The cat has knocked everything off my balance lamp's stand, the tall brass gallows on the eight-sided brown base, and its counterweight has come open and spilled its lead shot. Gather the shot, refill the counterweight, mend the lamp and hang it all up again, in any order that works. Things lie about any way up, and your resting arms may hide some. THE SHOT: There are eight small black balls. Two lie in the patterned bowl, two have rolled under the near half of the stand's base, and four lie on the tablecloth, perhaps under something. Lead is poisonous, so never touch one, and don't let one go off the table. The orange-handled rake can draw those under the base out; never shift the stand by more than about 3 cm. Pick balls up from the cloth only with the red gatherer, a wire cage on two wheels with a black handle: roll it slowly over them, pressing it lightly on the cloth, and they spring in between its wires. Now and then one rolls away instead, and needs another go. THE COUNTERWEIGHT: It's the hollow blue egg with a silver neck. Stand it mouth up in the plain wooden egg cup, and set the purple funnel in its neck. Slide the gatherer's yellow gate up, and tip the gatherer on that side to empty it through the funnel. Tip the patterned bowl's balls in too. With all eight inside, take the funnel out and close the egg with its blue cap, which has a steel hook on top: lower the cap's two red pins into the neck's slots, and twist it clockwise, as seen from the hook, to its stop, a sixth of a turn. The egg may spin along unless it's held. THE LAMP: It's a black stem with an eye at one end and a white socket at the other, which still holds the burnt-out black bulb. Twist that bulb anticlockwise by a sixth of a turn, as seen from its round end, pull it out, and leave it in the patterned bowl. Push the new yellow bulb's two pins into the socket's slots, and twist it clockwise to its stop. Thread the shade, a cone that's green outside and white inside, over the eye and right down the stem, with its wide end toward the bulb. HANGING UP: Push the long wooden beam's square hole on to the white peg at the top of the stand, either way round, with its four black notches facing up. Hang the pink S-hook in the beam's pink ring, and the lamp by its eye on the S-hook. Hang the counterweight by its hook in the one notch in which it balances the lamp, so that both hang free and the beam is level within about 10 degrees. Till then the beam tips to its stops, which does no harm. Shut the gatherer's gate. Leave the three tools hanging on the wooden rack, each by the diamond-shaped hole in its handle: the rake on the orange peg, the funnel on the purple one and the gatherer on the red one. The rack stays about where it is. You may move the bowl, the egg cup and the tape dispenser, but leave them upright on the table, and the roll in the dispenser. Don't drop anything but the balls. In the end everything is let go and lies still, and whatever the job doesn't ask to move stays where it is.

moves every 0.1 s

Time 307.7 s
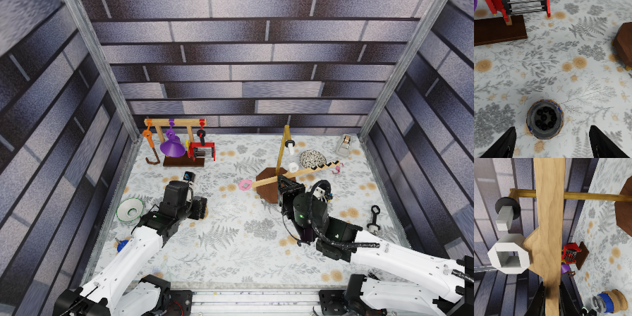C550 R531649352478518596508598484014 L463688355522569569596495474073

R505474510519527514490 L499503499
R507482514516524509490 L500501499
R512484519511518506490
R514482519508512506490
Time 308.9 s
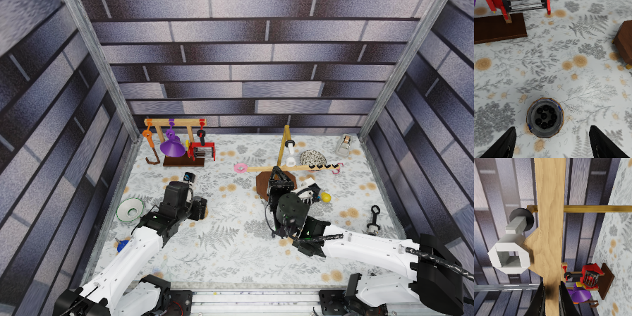C550 R529647359498503600501600497014 L463689355522569569596495474073

R506490500502502503490
R504493499
R502496498
R501498499
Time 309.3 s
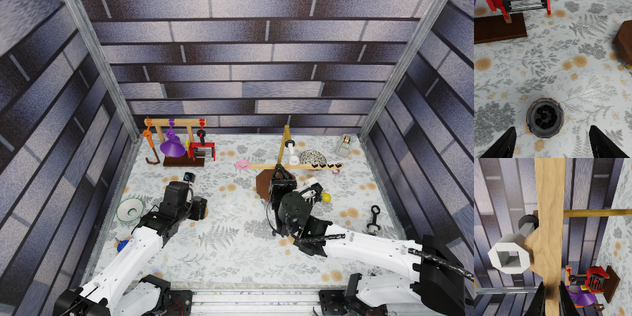C550 R531645359500501600499600499014 L463689355522569569596495474073

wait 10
R498501502
R498501504
R498501506
R497501508500500499490
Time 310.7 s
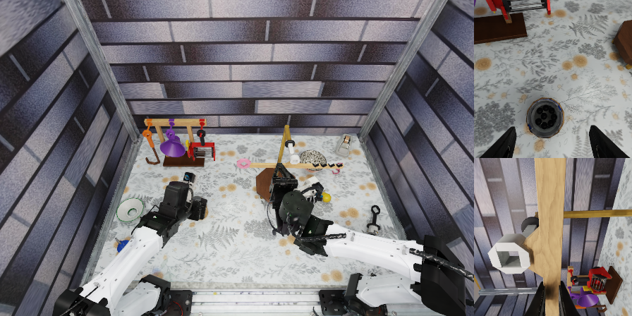C550 R532644359500500600497600500014 L463689355522569569596495474073

R496503508
R495504507
R495505506
R495504505
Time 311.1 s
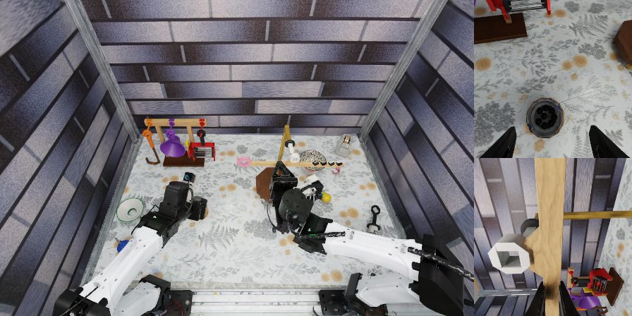C550 R532644361500500600498600500014 L463689355522569569596495474073

R496504504
R496504504
R496504504
R496503503
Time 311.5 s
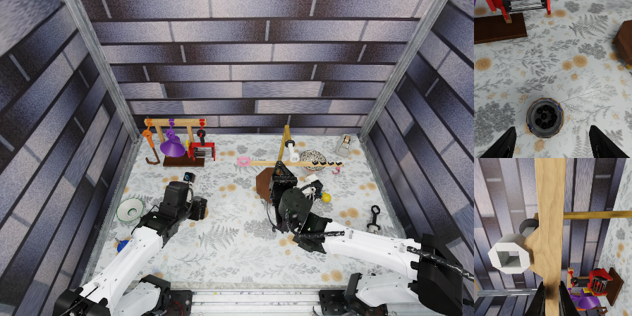C550 R531645361500501600498600499014 L463689355522569569596495474073

R496503502
R498501501
hold
hold
